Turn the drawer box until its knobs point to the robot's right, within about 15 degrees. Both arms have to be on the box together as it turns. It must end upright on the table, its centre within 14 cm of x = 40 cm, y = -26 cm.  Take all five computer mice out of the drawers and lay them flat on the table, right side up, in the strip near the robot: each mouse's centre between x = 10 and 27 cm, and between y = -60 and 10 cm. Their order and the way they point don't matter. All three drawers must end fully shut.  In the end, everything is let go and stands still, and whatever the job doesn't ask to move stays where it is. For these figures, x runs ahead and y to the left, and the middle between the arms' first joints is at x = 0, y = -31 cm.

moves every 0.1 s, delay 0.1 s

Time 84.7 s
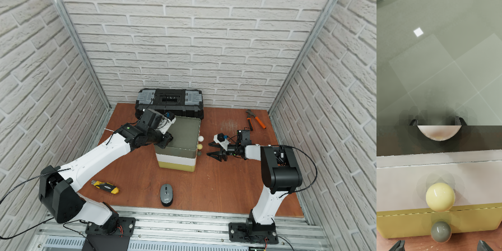C550 R527692371408532520522503597055 L479662368541574554580499440031

R501495498 L495518492493500505500
R501495498 L495519493493500505500
R501495498 L495518493493500504500
R501495498 L495518493493500505500
R501495498 L495518492493500505500
R501495498 L495518492493500504500
R501495499 L495518492493500504500
R500496499 L495518492493500505500
R500496500 L495518492493500505500
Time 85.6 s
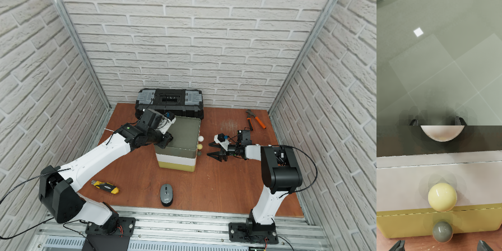C550 R527692371407531519521503598055 L479662368541574554580499440031

R500497500 L495518492493500505500
R500497500 L495518492493500505500
R500497500 L495518492493500505500
R500497500 L495518492493500505500
R500497500 L495518493493500505500
R500497500 L495518493493500505500
R500497500 L495518493493500505500
R500497500 L495518492493500504500
L495518492493500504500
L495518492493500504500
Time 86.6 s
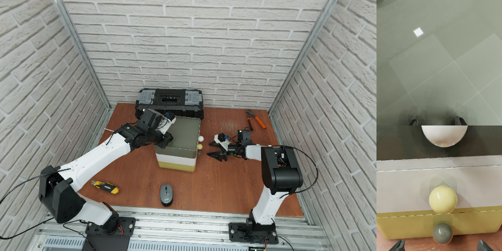C550 R527691371407531520521502598055 L479662368541574554580499440031

L495518492493500505500
L495518492493500505500
R489503505501501498500 L495518492493500505500
R479505509502501497500 L495518492493500505500
R472504513502502497500 L495518492493500505500
R468505515501502498500 L495518492493500505500
R475506516500504498495 L495518493493500505500
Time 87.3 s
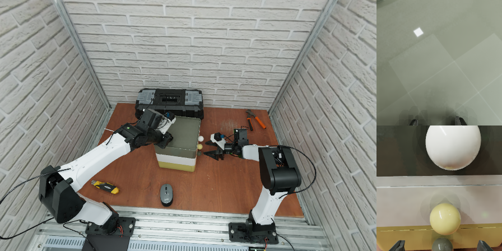C550 R521689371407531518519499598055 L479662368541574554580499440031

R480508516499505498495 L495519493493500505500
R483507516499505498492 L495518492493500505500
R484506515499505499494 L495518492493500505500
R489507514499505499472 L495518492493500504500
R493507512499504498474 L495519493493500505500
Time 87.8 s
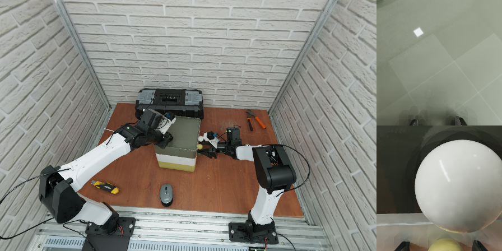C550 R514689373407531519519499598048 L479662368541574554580499440031

R494507511500504498486 L495518492493500504500
R494507509500503498493 L495518492493500504500
R495507509500503498493 L495519492493500505500
R494507509500503498493 L495518492493500505500
R494507509500503498504 L495518492493500505500
R494507509500503498500 L495518492493500505500
R494507509500503498490 L495518492493500505500
R494507509500503498490 L495518492493500504500
R494507509500503498504 L495518492493500504500
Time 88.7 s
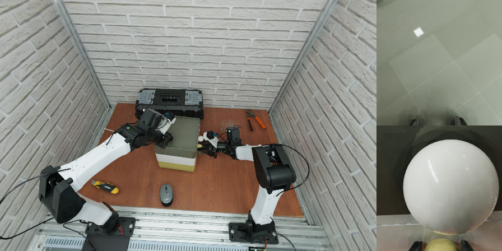C550 R514689374407531520521499598029 L479662368541574554580499441031

R494507509500503498500 L495518492493500505500
R495507509500503498490 L495518492493501505500
R494507509500503498490 L495518492493501505500
R512507495497499499504 L495518492493500504500
R530507482495494499500 L495518492493500505500
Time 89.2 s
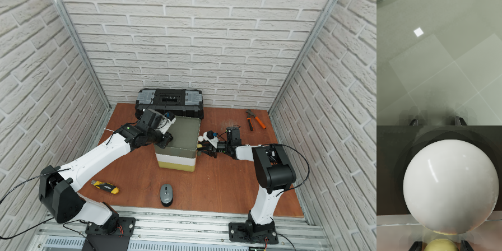C550 R514689374407531520521499598029 L479662368541574554580499441031

R547510476493494496500 L495518492493500505500
R555511472493494493490 L495518492493500504500
R556513471492495489490 L495518492493500504500
R558513471492495486504 L495518492493500504500
R556511474492495487500 L495518492493500505500
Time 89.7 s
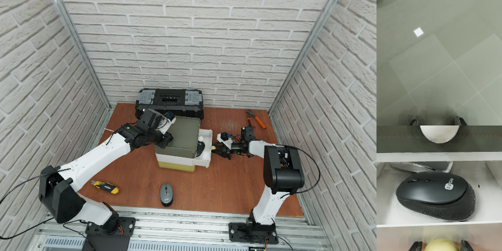C550 R534689371409536519520499598029 L479662368541574554580499441031

R553509478493495489490 L495519492493500505500
R545508487494497493490 L495518492493500505500
R540507495496500495504 L495518492493500505500
R523506498496500497500 L495518492493500505500
R510505500497500498490 L495518493493500505500
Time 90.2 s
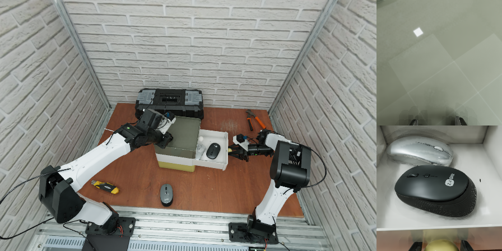C550 R553689368412544519520499598029 L479662368541574554580499441031

R504505501497500499490 L494518493493500505500
R504505501497500499504 L495518492493500505500
R504505501497500499500 L495518492493500505500
R504505501497500499500 L495518492493500505500
R504505501497500499490 L494518492493500505500
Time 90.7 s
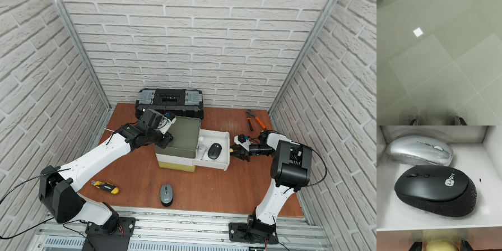C550 R554689367412544519520499598029 L479662368541574554580499440031

R504505501497500499490 L494518492493500505500
R503505500497500499504 L494518492493500505500
R503505499497501499500 L494518492493500505500
R503505499497501499500 L494518492493500505500
R503505499497501499500 L494518492493500505500
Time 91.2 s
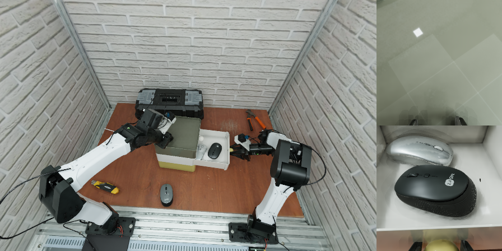C550 R554689368412544518520499598029 L479662368541574554580499440031

R503505499497501499500 L494518492493500505500
R502505499497501499490 L494518492493500505500
R503505499497501499490 L494518492493500505500
R502505499497501499504 L494518492493500505500
R502505499497501499500 L494518492493500505500
R502505499497501499500 L494518492493500505500
R503505499497501499490 L494518492493500505500
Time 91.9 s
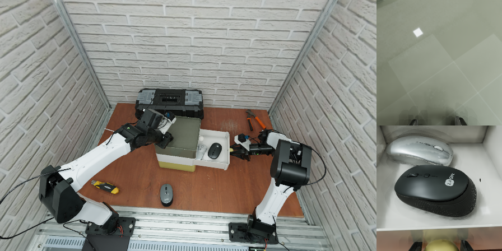C550 R554689368412544518520499598029 L479662368541574554580499440031

R503505499497501499490 L494518492493500505500
R502504499497501499504 L494518492493500505500
R502505499497501499500 L494519492493500505500
R502505499497501499500 L494519492493500505500
R502504499497501499500 L494518492493500505500
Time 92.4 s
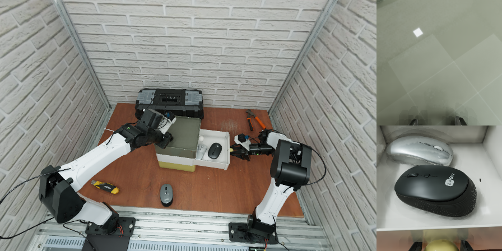C550 R554689368412544518520499598029 L479662368541574554580499440031

R502504499497501499490 L494518492493500505500
R502505499497501499504 L494518492493500505500
R502505499497501499500 L494518492493500505500
R502505499497501499520 L494518492493500505500
R502505499497501499519 L494518492493500505500
R501504499497501499513 L494518492493500505500
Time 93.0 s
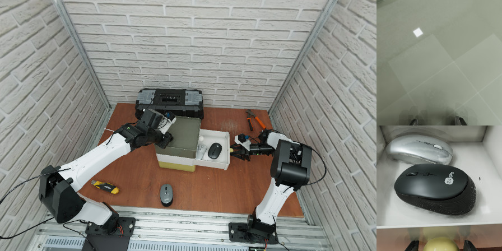C550 R555690368412544518520499598034 L479662368541574554580499440031

R497502498 L494518492493500505500
R496500499 L494518492493500505500
R496500499 L494518492493500505500
R501483498493511500500 L494518492493500505500
R507466498486524499500 L494519492493500505500
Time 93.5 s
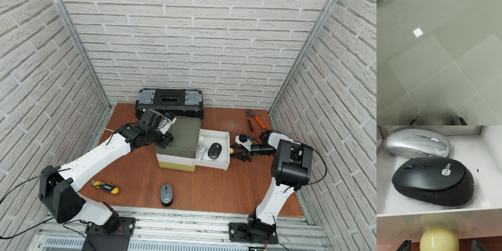C550 R556691368413546519523502597046 L479662368541574554580499440031

R503457496481534497500 L494518492493500505500
R498454498481540496500 L494518492493500505500
R487466500479543497506 L494518492493500505500
R478478502476545498506 L494518492493500505500
R473484504477547498519 L494518492493500505500
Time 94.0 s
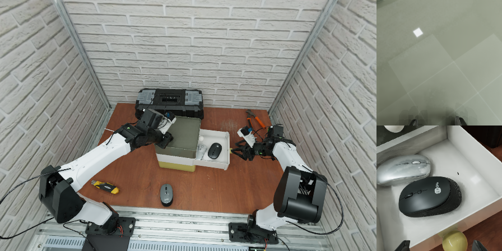C550 R556677364429557540560519578049 L479662368541574554580499440031

R475485507479550498517 L494518492493500505500
R477487506480553497522 L494518492493500505500
R480489506481555496515 L494518492493500505500
R482492505482556496508 L494518492493500505500
R484489506484556495500 L494518492493500505500
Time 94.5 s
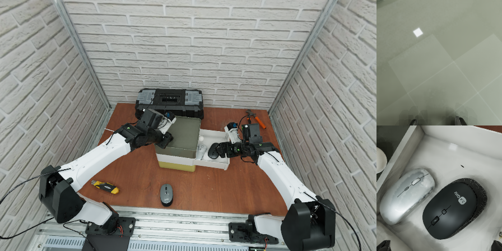C550 R543675361454575548588531536078 L479662368541574554580499440031

R487500503484556496500 L494518492493500505500
R490511499483556495500 L494518492493500505500
R500510498489542496500 L494518492493500505500
R506502500496528498500 L494518492493500505500
R509494502503516500500 L494519492493500505500
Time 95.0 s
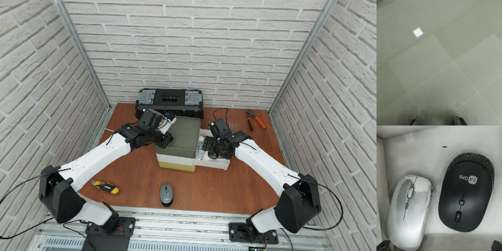C550 R533678359489590542593524472078 L479662368541574554580499440031

R505490504505509500500 L494518492493500505500
R501489506506504501500 L494518492493500505500
R499488506506502501500 L494518492493500505500
R497488506507501501500 L494518492493500505500
R497488506507501501500 L494518492493500505500
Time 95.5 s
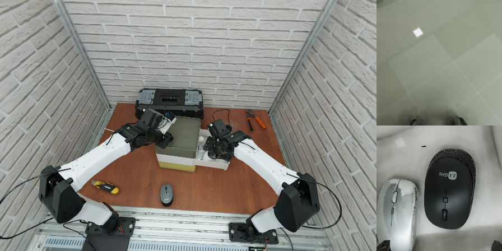C550 R536679358494591540590522462078 L479662368541574554580499440031

R497488506507500501500 L494518492493500505500
R498488507507500501500 L494518492493500505500
R497488506506500501500 L494518492493500505500
R497488506506500501500 L494518492493500505500
R497488506506500501500 L494518492493500505500
R496488506507500501500 L494518492493500505500
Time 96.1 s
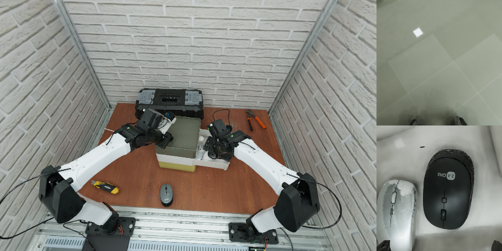C550 R536679358495591540590522462078 L479662368541574554580499440031

R496488506507500501500 L494518492493500505500
R496488507507500501500 L494519492493500505500
R497488507507500501500 L494518492493500505500
R497488507507500502500 L494518492493500505500
R497488507507500502500 L494518492493500505500
R496488506507500502500 L494518492493500505500
R496488506507499501500 L494518492493500505500
R496489506507499501500 L494518492493500505500
R496489506507500501500 L494518492493500505500
R496488506507500502500 L494519492493500505500
R496488507507500502500 L494518492493500505500
R500495512503502499500 L494518492493500505500
R502502517498503497500 L494518492493500505500
R504509522495505495500 L494518492493500505500
R506514522492506493500 L494519492493500505500
R506519517494504494500 L494518492493500505500
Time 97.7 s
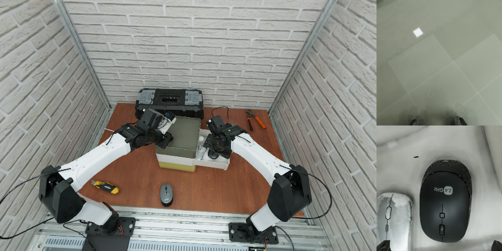C550 R538681362500594535589516457078 L479662368541574554580499440031

R505520515496503495500 L494518492493500505500
R503522512500502497500 L494518492493500505500
R500523513 L494518492493500505500
R498520513505500500500 L494518492493500505500
R498520512505499500500 L494518492493500505500
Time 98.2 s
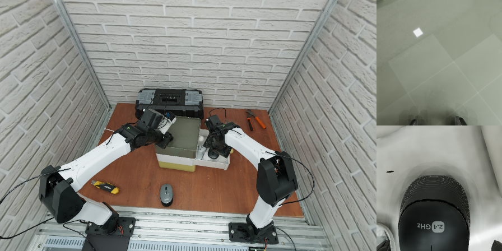C550 R540691366505597526587508452078 L479662368541574554580499440031

R497518510505499500495 L494518492493500505500
R496516509505498500495 L494518492493500505500
R498515506504498499494 L494518492493500505500
R497518505503498500500 L494518492493500505500
R497515504503498500460 L494518492493500505500
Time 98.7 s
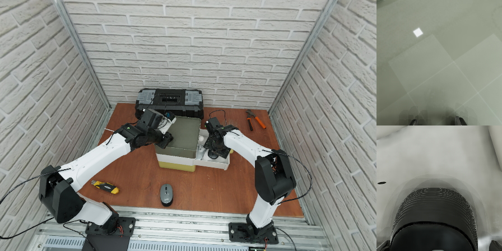C550 R540695368506596528587509451074 L479662368541574554580499440031

R496513503502498500460 L494518492493500505500
R496512502501498500460 L494518492493500505500
R495512502501498501460 L494518492493500505500
R494512502501498501460 L494518492493500505500
R494512502 L494518492493500505500
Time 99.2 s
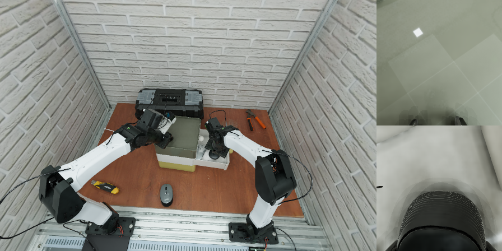C550 R541695368507596529587508451060 L479662368541574554580499440031

R495512502 L494518492493500505500
R494512502 L494518492493500505500
R494512502 L494518492493500505500
R494512502 L494518492493500505500
R496484487497490500490 L494518492493500505500
R498456473493482500490 L494518492493500505500
R499436463498483499490 L494518492493500505500
R498421459507487499490 L494518492493500505500
R485434453516491502490 L494518492493500505500
R469454450521493503490 L494518492493500505500
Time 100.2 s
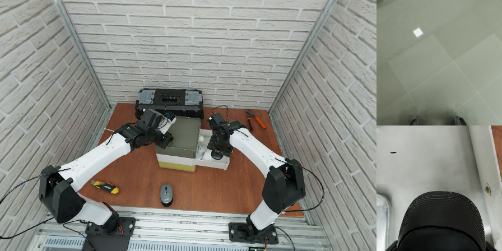C550 R540679359503596527592508461060 L479662368541574554580499440031

R459483445520494503490 L494518492493500505500
R457502443518496504490 L494518492493500505500
R451518446515495505490 L494518492493500505500
R445526449513494506490 L494518492493500505500
R435537454506487507490 L494519492493500505500
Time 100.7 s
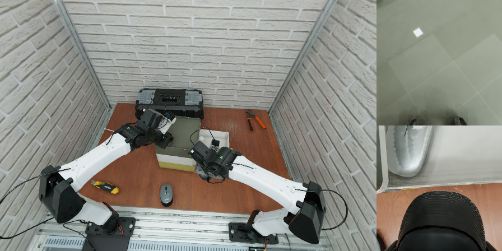C550 R522678332497591540597512481060 L479662368541574554580499440031

R427546456500481508490 L494518492493500505500
R433558474495478507490 L494518492493500505500
R439565486492477506490 L494518492493500505500
R457559497493481506490 L494518492493500505500
R470550503494484505490 L494518492493500505500
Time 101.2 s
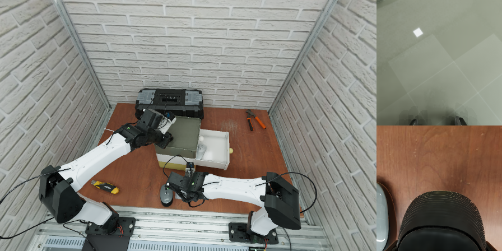C550 R502699319490594533600510501060 L479662368541574554580499440031

R486533505499492504490 L494518492493500505500
R493522505503498503490 L494518492493500505500
R497514501504499502490 L494518492493500505500
R499510500503499501490 L494518492493500505500
R498506501503499501514 L494519492493500505500
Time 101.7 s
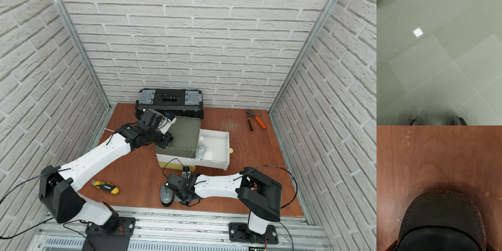C550 R499715320490596525599509508060 L479662368541574554580499440031

R499505500503499501514 L494518492493500505500
R499504500503499501513 L494518492493500505500
R502505499 L494518492493500505500
R502506499 L494518492493500505500
R502506499 L494518492493500505500
R502505499 L494518492493500505500
R502505499 L494518492493500505500
R503506499 L494518492493500505500
R503506499 L494518492493500505500
R502505499 L494518492493500505500
R502506499 L494518492493500505500
R502505499 L494518492493500505500
R503505499 L494518492493500505500
R502482499 L494518492493500505500
R502458499 L494518492493500505500
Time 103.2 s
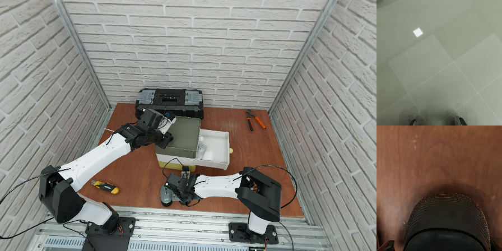C550 R498715320488596526599510508072 L479662368541574554580499440031

R501445499503499500500 L494518492493500505500
R497438501504499503500 L494518492493500505500
R518438498507501513500 L494518492493500505500
R540441495509503521500 L494518492493500505500
R552440511508504527490 L494519492493500505500
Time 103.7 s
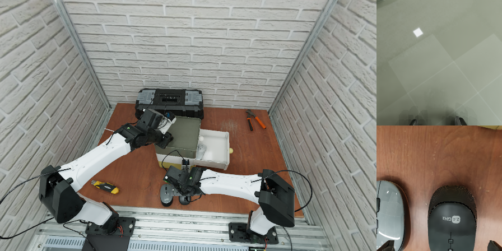C550 R500697320483594528599516508072 L479662368541574554580499440031

R546441531506503531490 L494518492493500505500
R533449549502500530460 L494518492493500505500
R524459551500493528460 L494518492493500505500
R514469555499488528460 L494518492493500505500
R506469559502485531477 L494518492493500505500
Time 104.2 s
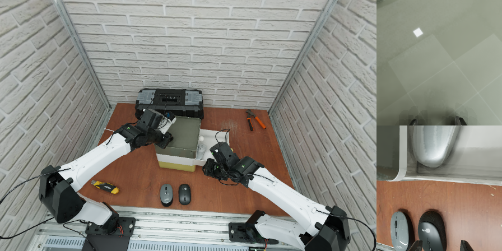C550 R525679336459584536588547490023 L479662368541574554580499440031

R498476567506484532489 L494518492493500505500
R494483570509484533500 L494518492493500505500
R487483547511485525500 L494519492493500505500
R482478525514486517500 L494518492493500505500
R480471507515488511500 L494518492493500505500
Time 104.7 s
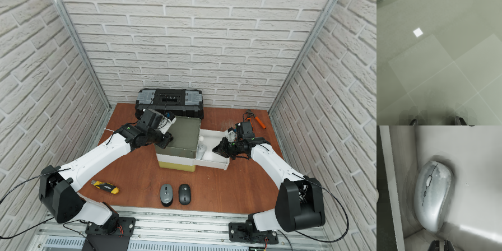C550 R533681360435570530570570485003 L479662368541574554580499440031

R484473505515491507500 L494518492493500505500
R487477504513493505500 L494518492493500505500
R489480504512494504500 L494518492493500505500
R490480504511494504500 L494518492493500505500
R490481504511494503500 L494518492493500505500
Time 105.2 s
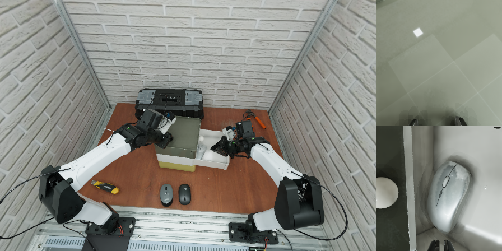C550 R531679361431566529567574491003 L479662368541574554580499440031

R490481504511495503500 L494518492493500505500
R491482504511495503500 L494518492493500505500
R491483503511495503500 L494518492493500505500
R491483503511495503500 L494518492493500505500
R491483503510495503500 L494518492493500505500
R491483503510495503500 L494518492493500505500
R491483503510495503500 L494518492493500505500
R491483503510495503500 L494518492493500505500
R491483503510495503500 L494518492493500505500
R491483503510495503500 L494518492493500505500
R492484503510496503500 L494518492493500505500
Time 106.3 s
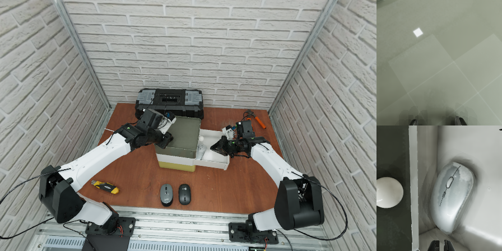C550 R530678361430565529566575492003 L479662368541574554580499440031

R494486502508497502500 L494518492493500505500
R497491502505498501500 L494518492493500505500
R498496501 L494518492493500505500
R498498501 L494518492493500505500
R499498500 L494518492493500505500
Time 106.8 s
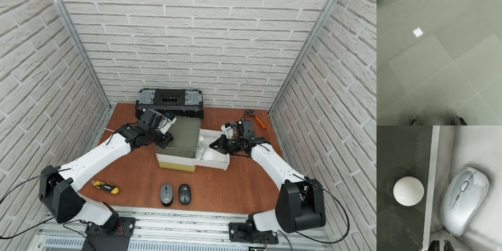C550 R528674362428562532565576500003 L479662368541574554580499440031

R499498501 L494518492493500505500
R480511503497496506500 L494518492493500505500
R461524505492493511500 L494519492493500505500
R452535506490493512500 L494518492493500505500
R455540506488495511500 L494518492493500505500
R467537508493501505500 L494518492493500505500
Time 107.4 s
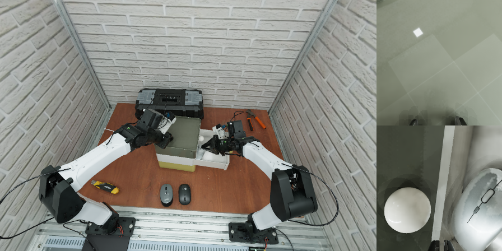C550 R519679364422557524560580502003 L479662368541574554580499440031

R474535513498506500500 L494518492493500505500
R479529510500506499500 L494518492493500505500
R485524508500505499500 L494518492493500505500
R492520508501504500500 L495518492493500505500
R496521506501503500500 L495518492493500505500
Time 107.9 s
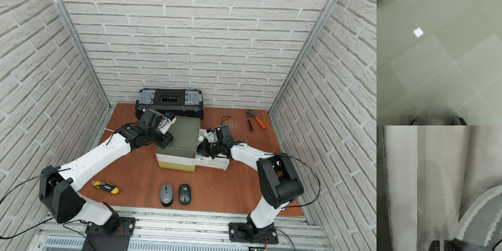C550 R508691366420556521557582497003 L479662368541574554580499441031

R513531492494504490500 L495518492493500505500
R529541480486505480500 L494518492493500505500
R537540477484504473500 L494518492493500505500
R543537475483504467500 L495518492493500505500
R545536475483504463500 L495518492493500505500
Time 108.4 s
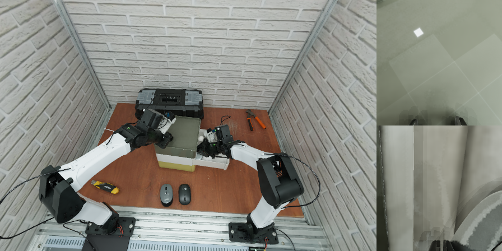C550 R510691366423560521561579497002 L479662368541574554580499441031

R547535475483504461500 L495519492493500505500
R549533475483504461500 L494518492493500505500
R551532475484505461500 L494518492493500505500
R543527480486504465500 L494518492493500505500
R536523485488504469500 L495518492493500505500
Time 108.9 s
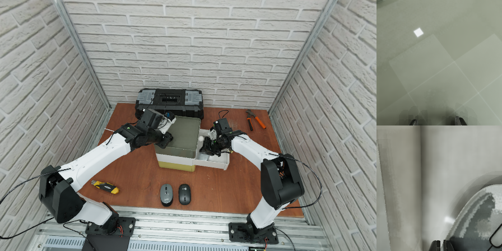C550 R519691365445581518581557490002 L479662368541574554580499441031

R529524486489503476500 L495518492493500505500
R525524486490503482500 L495518492493500505500
R522524486491502486500 L494518492493500505500
R520524488492502487500 L494518492493500505500
R519524488492502488500 L495518492493500505500
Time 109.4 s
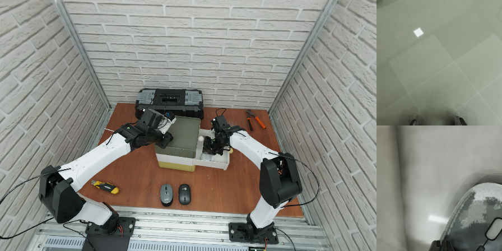C550 R523691364456588516588546488002 L479662368541574554580499441031

R519524488492503488500 L495518492493500505500
R519524488492503488500 L495518492493500505500
R518524488492503488500 L494518492493500505500
R523522486492501491500 L494518492493500505500
R528520485492500494500 L495518492493500505500
R533520483492500494500 L495518492493500505500
R536520481491500494500 L495519492493500505500
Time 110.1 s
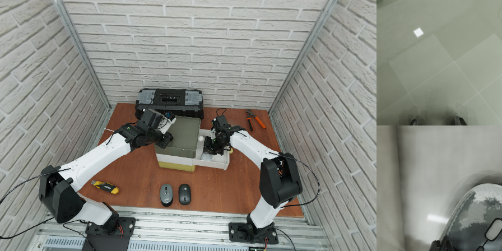C550 R524691364455588516588546490002 L479662368541574554580499441031

R536520481492501493500 L494518492493500505500
R535520482492502492500 L494518492493500505500
R528520484492504491500 L495518492493500505500
R521521486491505491500 L495518492493500505500
R511493490495504494506 L495518492493500505500
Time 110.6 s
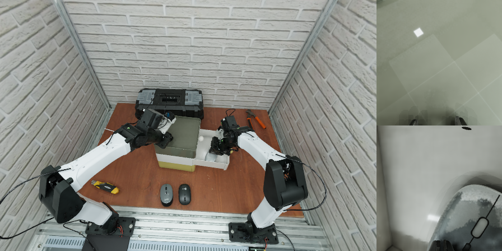C550 R531690364454587517587548489002 L479662368541574554580499441031

R506464494498504496506 L494518492493500505500
R505460488501511490539 L494518492493500505500
R505463482505518484538 L495519492493500505500
R506481470504524477540 L495518492493500505500
R511494471502530473540 L495518492493500505500
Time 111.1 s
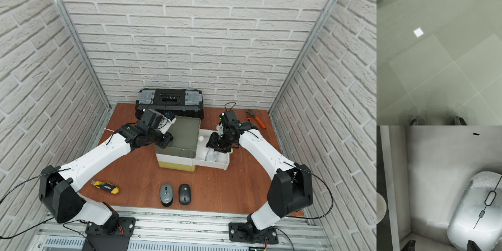C550 R529677361462589524590542486044 L479662368541574554580499441031

R518504483500526478530 L494518492493500505500
R523507494500521484511 L494519492493500505500
R523504502501516490500 L495518492493500505500
R519502503501511493500 L495518492493500505500
R515502501500508494500 L495518492493500505500
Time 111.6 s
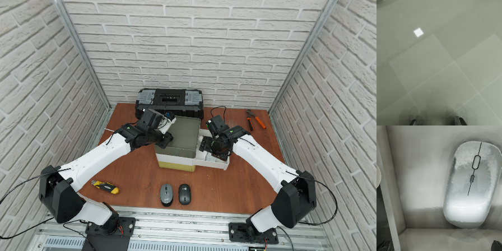C550 R529676354482594529592527471078 L479662368541574554580499441031

R513502500500506495500 L494518492493500505500
R512502500500506495500 L494518492493500505500
R512502500500505495500 L495518492493500505500
R512502500500505496500 L495518492493500505500
R511502500500505496500 L495518492493500505500
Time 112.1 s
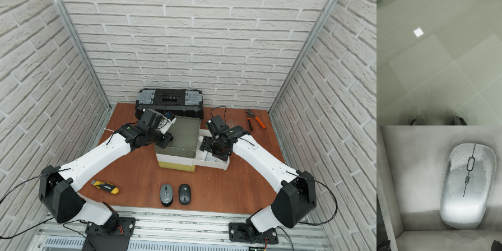C550 R529676354483594530592526469078 L479662368541574554580499441031

R511502500500505496500 L494518492493500505500
R511502500500505496500 L494518492493500505500
R511502500500505496500 L495518492493500505500
R511502500500505496500 L495518492493500505500
R510502500500504496500 L495518492493500505500
R508501499500503497500 L494518492493500505500
R505501499 L494518492493500505500
R503501499 L495519492493500505500
